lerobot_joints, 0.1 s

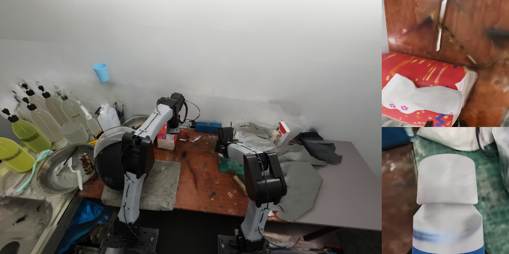R joints 14 108 65 -12 16 24, 456 -168 62, 60 -14 -79, -26 -97 -3, 48. L joints -15 126 122 -71 -4 70, 474 114 152, 28 0 -96, -96 -10 -28, 22. Camera -119 0 837, 68 3 -73, 8 -100 3
{"right_j1.pos": 13.9, "right_j2.pos": 107.9, "right_j3.pos": 65.3, "right_j4.pos": -12.2, "right_j5.pos": 16.0, "right_j6.pos": 24.0, "right_grip.pos": 52, "left_j1.pos": -15.0, "left_j2.pos": 125.7, "left_j3.pos": 122.3, "left_j4.pos": -70.9, "left_j5.pos": -4.1, "left_j6.pos": 69.9, "left_grip.pos": 24}

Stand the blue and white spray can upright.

{"right_j1.pos": 13.5, "right_j2.pos": 110.9, "right_j3.pos": 63.4, "right_j4.pos": -11.5, "right_j5.pos": 15.6, "right_j6.pos": 23.7, "right_grip.pos": 66, "left_j1.pos": -17.0, "left_j2.pos": 133.7, "left_j3.pos": 130.7, "left_j4.pos": -70.9, "left_j5.pos": -1.9, "left_j6.pos": 72.3, "left_grip.pos": 26}
